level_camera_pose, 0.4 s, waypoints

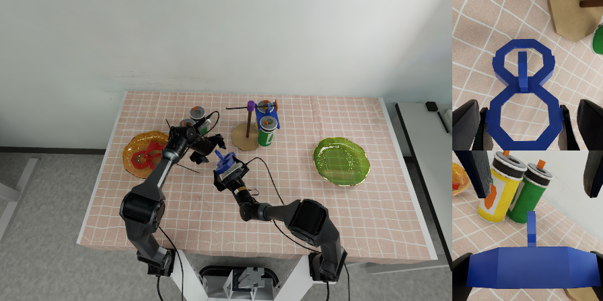R -14 906 437, -39 23 89, 78 -44 45, 92. L -54 854 468, 42 89 18, 79 -45 42, 80. Camera 1034, -1 87 49, 100 1 0
R496727359461523589578456545092 L487714367542589518579455542080

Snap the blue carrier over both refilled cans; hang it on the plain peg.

R497724360462519590578455543051
